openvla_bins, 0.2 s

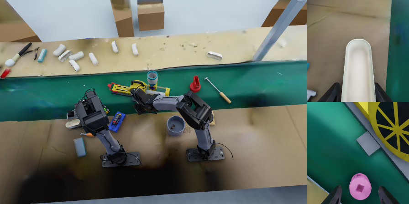R -83 25 1081, -32 6 94, 77 -56 30, 55. L -440 124 1033, -75 52 41, -31 -83 47, 48. Camera 982, -2 -48 -88

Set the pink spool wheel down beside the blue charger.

129 131 135 126 130 127 153 128 127 128 129 128 127 134
